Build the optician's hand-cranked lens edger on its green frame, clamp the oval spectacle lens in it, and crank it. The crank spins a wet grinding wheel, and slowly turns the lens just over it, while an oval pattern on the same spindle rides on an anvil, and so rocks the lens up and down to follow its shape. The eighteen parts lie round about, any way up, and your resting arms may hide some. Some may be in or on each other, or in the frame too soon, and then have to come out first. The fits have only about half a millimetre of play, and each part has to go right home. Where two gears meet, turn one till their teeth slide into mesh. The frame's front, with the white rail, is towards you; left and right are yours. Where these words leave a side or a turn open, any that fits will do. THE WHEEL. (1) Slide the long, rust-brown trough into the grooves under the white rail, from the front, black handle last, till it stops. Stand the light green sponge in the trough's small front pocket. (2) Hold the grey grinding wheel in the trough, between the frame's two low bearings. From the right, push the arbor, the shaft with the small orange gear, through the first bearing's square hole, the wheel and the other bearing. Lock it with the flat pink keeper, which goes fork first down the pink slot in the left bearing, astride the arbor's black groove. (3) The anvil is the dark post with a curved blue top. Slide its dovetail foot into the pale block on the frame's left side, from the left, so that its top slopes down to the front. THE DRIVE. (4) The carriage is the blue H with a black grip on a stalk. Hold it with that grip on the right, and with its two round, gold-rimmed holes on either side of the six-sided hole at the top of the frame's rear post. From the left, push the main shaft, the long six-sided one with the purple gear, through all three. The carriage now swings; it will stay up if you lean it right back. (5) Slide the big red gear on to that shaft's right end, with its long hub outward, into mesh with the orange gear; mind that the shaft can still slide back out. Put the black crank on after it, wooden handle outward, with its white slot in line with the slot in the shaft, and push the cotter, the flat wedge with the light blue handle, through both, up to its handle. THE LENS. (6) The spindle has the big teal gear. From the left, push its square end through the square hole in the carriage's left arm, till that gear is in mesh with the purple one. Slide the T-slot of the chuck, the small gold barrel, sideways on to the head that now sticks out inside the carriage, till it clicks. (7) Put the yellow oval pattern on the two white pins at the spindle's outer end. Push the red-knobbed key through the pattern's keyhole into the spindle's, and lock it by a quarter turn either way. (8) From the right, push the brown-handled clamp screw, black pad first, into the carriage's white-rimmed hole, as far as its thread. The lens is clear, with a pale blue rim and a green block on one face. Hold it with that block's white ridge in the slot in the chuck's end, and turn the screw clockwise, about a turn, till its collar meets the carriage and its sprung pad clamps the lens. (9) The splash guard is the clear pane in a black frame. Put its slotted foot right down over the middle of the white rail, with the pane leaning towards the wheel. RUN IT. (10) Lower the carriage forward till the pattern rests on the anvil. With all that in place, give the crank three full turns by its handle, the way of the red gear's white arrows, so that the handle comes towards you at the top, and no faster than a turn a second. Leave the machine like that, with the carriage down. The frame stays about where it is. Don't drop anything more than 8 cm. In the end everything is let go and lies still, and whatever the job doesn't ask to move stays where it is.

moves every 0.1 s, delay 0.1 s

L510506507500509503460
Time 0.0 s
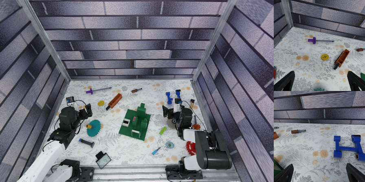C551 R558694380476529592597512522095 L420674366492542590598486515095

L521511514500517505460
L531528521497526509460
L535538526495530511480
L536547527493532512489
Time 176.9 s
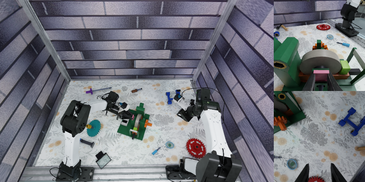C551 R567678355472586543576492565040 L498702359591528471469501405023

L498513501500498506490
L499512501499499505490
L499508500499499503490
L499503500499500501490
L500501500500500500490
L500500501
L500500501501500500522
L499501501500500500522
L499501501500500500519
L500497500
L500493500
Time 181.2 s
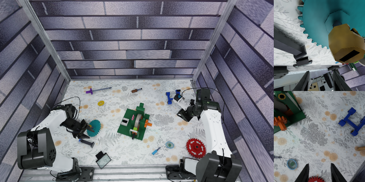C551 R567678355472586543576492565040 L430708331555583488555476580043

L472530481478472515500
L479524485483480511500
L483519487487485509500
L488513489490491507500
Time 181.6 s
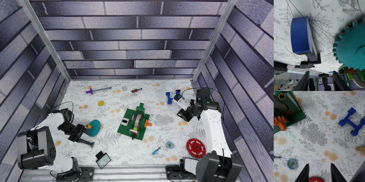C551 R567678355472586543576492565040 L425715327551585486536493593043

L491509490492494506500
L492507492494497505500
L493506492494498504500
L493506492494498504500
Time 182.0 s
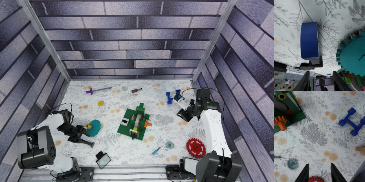C551 R567678355472586543576492565040 L424716327550585487533495594043

L494506491494498504500
L495505492495498503500
L497503494497499502500
L498501497
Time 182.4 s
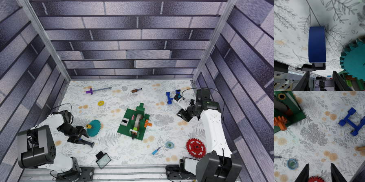C551 R567678355472586543576492565040 L423717325548586484532500595043

hold
hold
hold
hold
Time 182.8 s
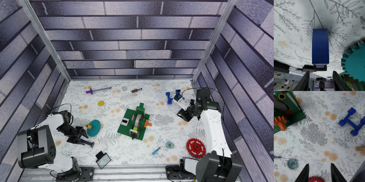C551 R567678355472586543576492565040 L422717325547587484532501595043

L505506501501499500500
L509512503502499500500
L511516503503499500500
L511516506504500500500
L511515507504500500500
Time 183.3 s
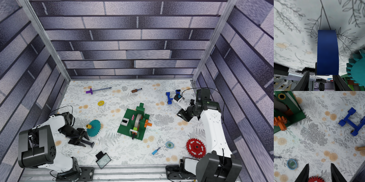C551 R567678355472586543576492565040 L424722323547587483530503595043

L511515506504500499500
L511513504503500499500
L510511502502500498500
L508506504503501498500
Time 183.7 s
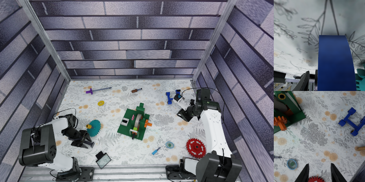C551 R567678355472586543576492565040 L427726321546587482530504595043

L506502505503500498500
L505500506503501498500
L504500506503501498500
L504499505503501498500
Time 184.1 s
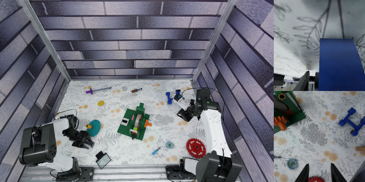C551 R567678355472586543576492565040 L427727321547587482530504595043

L504499505503501498500
L504499504503501499460
L503500504502501499460
L502500502501500500478
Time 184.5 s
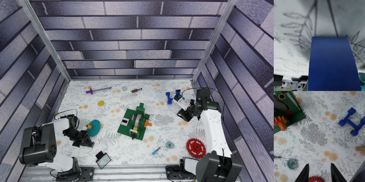C551 R567678355472586543576492565040 L428727322547586483531502595018

L501500502501500500484
L500500501501500500484
L500500501501500500483
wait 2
L501490497499500499490
L502480492496500499490
L501474493497500499490
L500471495
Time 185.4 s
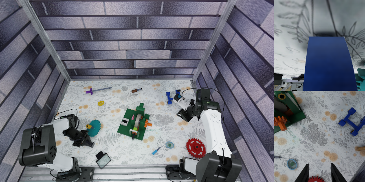C551 R567678355472586543576492565040 L428724322548586483531501595018

L499475500499500500490
L499479502500500501490
L499485500
L499489499
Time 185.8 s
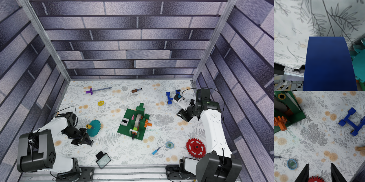C551 R567678355472586543576492565040 L428719323548587485531499595018

L498492498
L498494498
L498494499
L498495500
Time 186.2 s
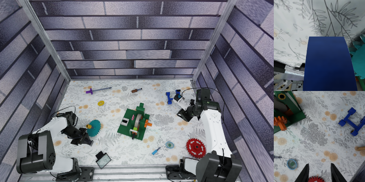C551 R567678355472586543576492565040 L429718323548586484531500595018

L498497500
L498499499
hold
hold
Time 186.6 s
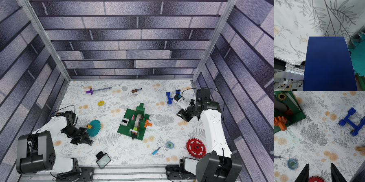C551 R567678355472586543576492565040 L429717323548586484531500595018

hold
hold
hold
hold
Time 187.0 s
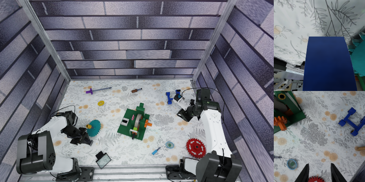C551 R567678355472586543576492565040 L428717322547587484531501595018

L503490504504504504490
L505480507507507508490
L512463522519515513490
L516453534527520516490
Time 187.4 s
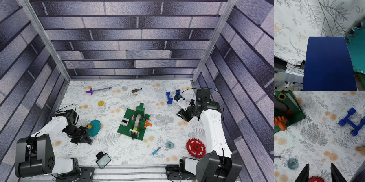C551 R567678355472586543576492565040 L430711325540591488539495592018

L522461547536522518490
L524472556541522519490
L526490557543523519490
L528497562545525519490
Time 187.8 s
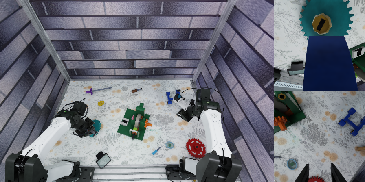C551 R567678355472586543576492565040 L439700337525596512566474571018

L531501562547526519490
L533502562548527519490
L536499562549528518490
L539495563551528517490
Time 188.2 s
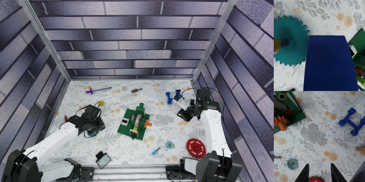C551 R567678355472586543576492565040 L449704349516589542588467535018

L541493560551527517490
L542490557551527516490
L540490552549525514490
L538490548546524512490
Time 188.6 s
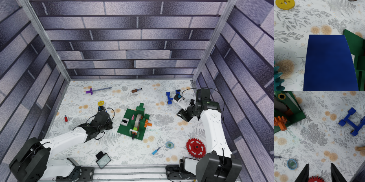C551 R567678355472586543576492565040 L460711360518573566598479497018

L532493540540520510490
L527495534535517508490
L523495524526512505490
L521497515519508504490
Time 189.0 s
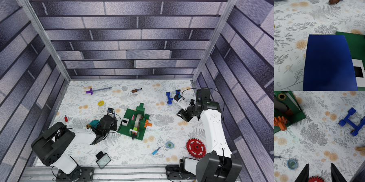C551 R567678355472586543576492565040 L466720367522561576597496475018

L521491508514505501490
L521489504511503498490
L515486505509501497490
L511486508508500496490
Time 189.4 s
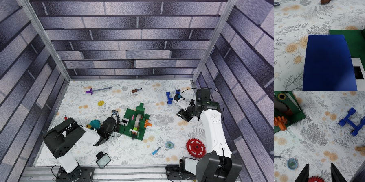C551 R567678355472586543576492565040 L471721366525558577595501469018

L508486510508500496490
L507486510508500496490
L507486509508500496490
L507487509508500496490
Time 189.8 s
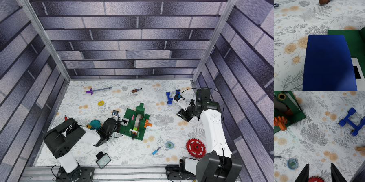C551 R567678355472586543576492565040 L471721366525558578595501470018

L507487508507500497490
L506488507506500497490
L506489506505500497490
L504493504503500498490
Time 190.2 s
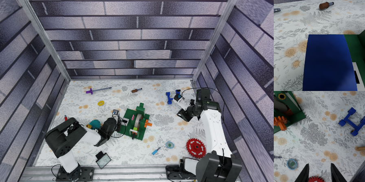C551 R567678355472586543576492565040 L472719368525553581595500470018

L502497501
hold
hold
hold
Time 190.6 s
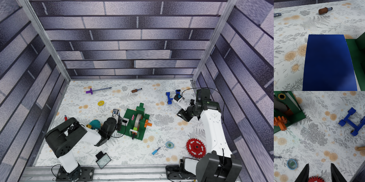C551 R567678355472586543576492565040 L473718369526551582595500470018

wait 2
L502501499
L505502498
L504502498
L502503499
L498504500
L498504500
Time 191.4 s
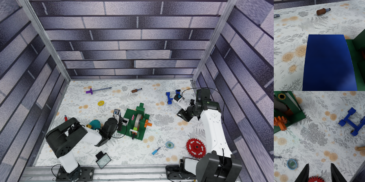C551 R567678355472586543576492565040 L474717368526551582595500469018

L498503500
L498503500
L498503500
L498503500
L499502500
hold
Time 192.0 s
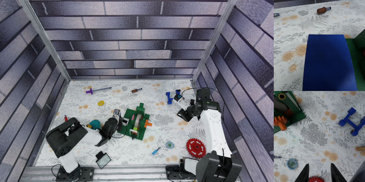C551 R567678355472586543576492565040 L474718368526552581595500469018

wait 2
L500500500
L501500499
hold
L502500499
L502500499
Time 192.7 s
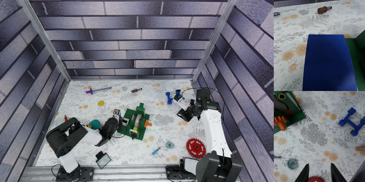C551 R567678355472586543576492565040 L474718368525552581595500470018

L503500499
L503500499
L503500499
L503500498
L503500498
L503500498
hold
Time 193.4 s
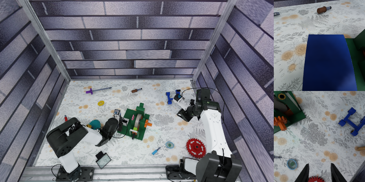C551 R567678355472586543576492565040 L474718368525552581595500470018

hold
L502499500
L502499500
L502499500
L502499500500501499490
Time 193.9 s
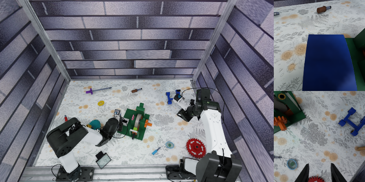C551 R567678355472586543576492565040 L475718368525552581595501470018

L502499500
L502499500
L503499499
L504499499
L505499499
L505499499
L504499499
L503499499
L503498499
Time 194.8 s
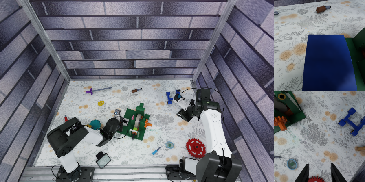C551 R567678355472586543576492565040 L476718368526553581595500470018

L502498500
L502499500
L502499500
L502499500
L501499500
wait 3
L502499499
L504499499
L507499498
L509499497
L509499497
L508499497
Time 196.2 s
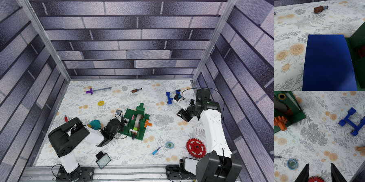C551 R567678355472586543576492565040 L478718367527552581595500469018

L507499497
L507500498
L508499497
L508499497
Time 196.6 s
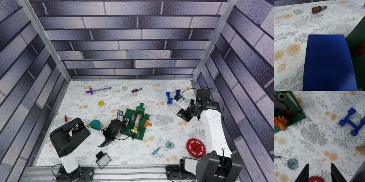C551 R567678355472586543576492565040 L481718366527552581595500469018

L507500498
L508500498
L509499498500500499490
L508498498
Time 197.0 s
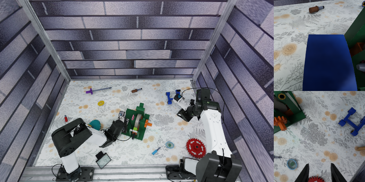C551 R567678355472586543576492565040 L483718365527552581595500469018

L508498498500501498490
L510497498500502498490
L510497498500503498490
L510497498500503498490
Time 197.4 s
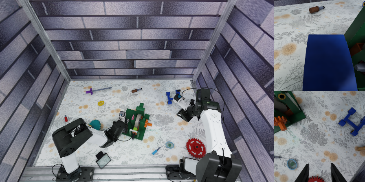C551 R567678355472586543576492565040 L483718365526552582595500470018

L510497498500503498490
L510497498500503497490
L510497498500503497490
L510497498500503497490
L509497498500503498490
L509497498500503498490
R507505518501506500500 L504499499500501499490
R514509535503513500500 L499500501500500500490
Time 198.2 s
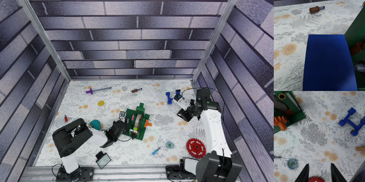C551 R567678355472586543576492565040 L483718365525552582595501470018

R521520554502519501500 L499500501500500500522
R526525565502524500500 L499500500500500500522
R528529569501525500500 L499500500500500500519
R529526571501526500500 L490504502499497503500
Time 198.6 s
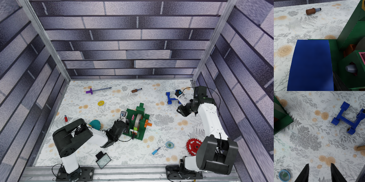C551 R572689370479588542587497550040 L486717365529551581595498468038

R528524572502525499500 L490504502499497503500
R527524571501525499500 L490504502499497503500
R525526566500524499500 L484503491498497505500
R524527561499524499500 L478502479496496506500
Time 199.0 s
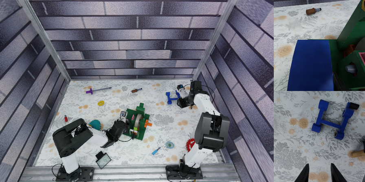C551 R580700391488590542596499529040 L486717364529551581595498468038

R522524555499521499500 L466497470493494507500
R520521552500519499500 L455494466491492507500
R516517544500516499500 L440490474488487506500
R513515537500513499500 L426491482485483506500
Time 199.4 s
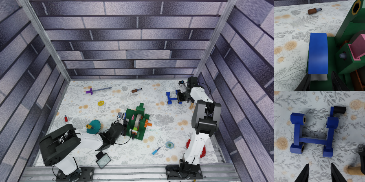C551 R586709407495591541599500511040 L480709356528553580595494470038

R510512529500510499500 L419491487483481506500
R507510523500507499500 L416493488481480506500
R504507514500504498500 L421494485481482506500
R502505507499503498500 L427491485481484505500
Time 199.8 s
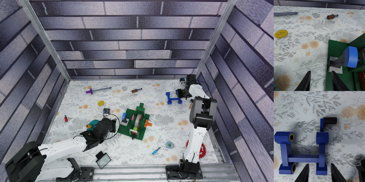C551 R588712414498591542600500504040 L459698356516559579599488490038

R500503503 L434485487483485502500
R500503503 L439482489485485500500
R500503502 L446485489486487500500
R500504502 L451488489487488500500
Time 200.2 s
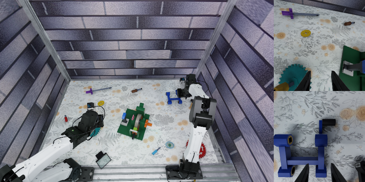C551 R589712415499591542600500503040 L441687358506564576598482508038

R500503502 L459491490489490501500
R500503501 L464493490490492501500
L471494492493493502500
L475494494495494502500
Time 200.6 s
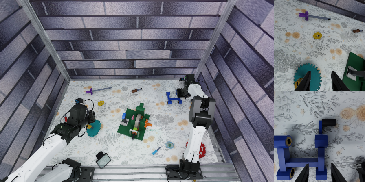C551 R588713415500591542600499502040 L430681358500568573596479520038

L483498494496496503500
L488502493496498503500
L491505493496499503500
L491505493496499503500
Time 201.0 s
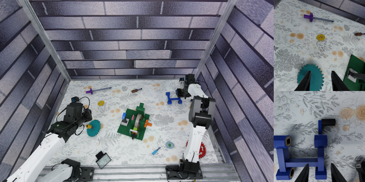C551 R589713415501591541600499502040 L428679358499569573595479522038

L491505494497499504500
L491504494497499504500
L492503495498499503500
L494502496498499502500
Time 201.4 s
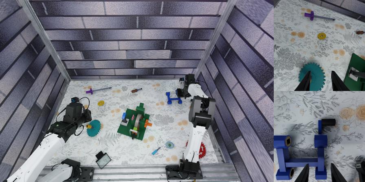C551 R589713415501591541600499502040 L427680357498570571596481522038

L496501498
L498501499
hold
hold
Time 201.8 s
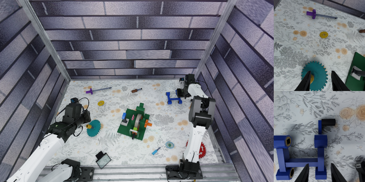C551 R589713415501591541600499502040 L426681356497571570596482523038

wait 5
R501506504501500500500
R502512508
R502517510
R502519511
R502514513
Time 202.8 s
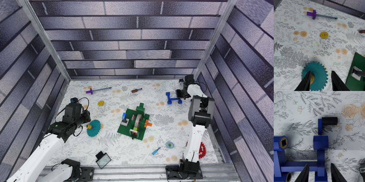C551 R589719416500592539600499502040 L426680356496571570596482523038

R501510514504500500500
R501510512503500500500
R500511510
R499507507
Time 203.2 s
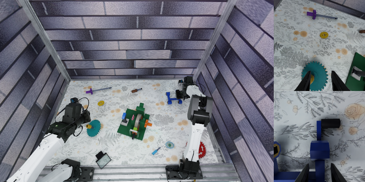C551 R589722419500591541600499502040 L426680356496571570596482523038

R499504504
R499503502
R499502502
R498502502
R498503502
R499502502500500500460
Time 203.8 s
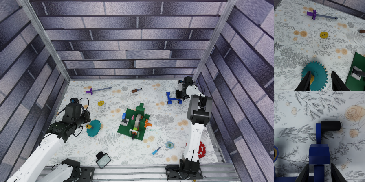C551 R589723419500591542600499502040 L426680356496571570596482523038

R499502501500500500460
R500501500499500500482
R500501499499500500487
R500501499499500500487
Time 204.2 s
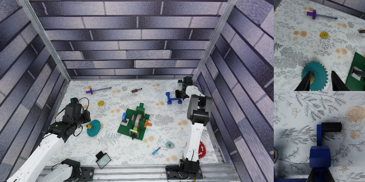C551 R589723420500591542600499502015 L426680356496571570596482523038

R500501499500500500487
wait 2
R499494496498500500490
R499487493497500501490
R499479494
R499472495
